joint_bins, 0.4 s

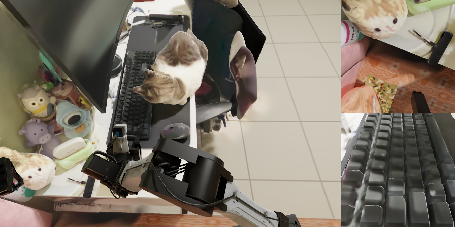R joints 60 134 76 8 61 47, 370 116 26, 91 -16 -38, -18 -98 -2, 59. L joints 34 75 79 -85 5 24, 200 351 228, 19 3 -98, 18 -98 0, 36. Camera 13 -4 695, 54 -5 -84, -17 -98 -5

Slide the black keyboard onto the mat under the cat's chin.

143 121 128 112 137 143 162 128 128 128 128 128 128 98
